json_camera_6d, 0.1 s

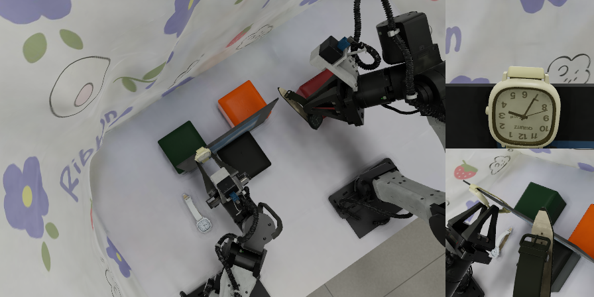R 163 -81 667, -81 17 55, 25 -75 61, 13. L -34 27 766, -60 -79 12, 80 -59 8, 30. Camera 977, 0 -11 -99
{"right": {"position": [0.163, -0.081, 0.667], "rotation": [-0.521, -0.639, -0.566, 0.255, -0.749, 0.612], "gripper": 0.013}, "left": {"position": [-0.034, 0.027, 0.766], "rotation": [-0.010, -0.140, -0.990, 0.803, -0.591, 0.076], "gripper": 0.030}}

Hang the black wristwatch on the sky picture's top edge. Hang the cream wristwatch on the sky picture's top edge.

{"right": {"position": [0.159, -0.079, 0.665], "rotation": [-0.637, -0.456, -0.621, 0.213, -0.879, 0.426], "gripper": 0.009}, "left": {"position": [-0.026, 0.037, 0.762], "rotation": [-0.009, -0.142, -0.990, 0.802, -0.593, 0.078], "gripper": 0.032}}
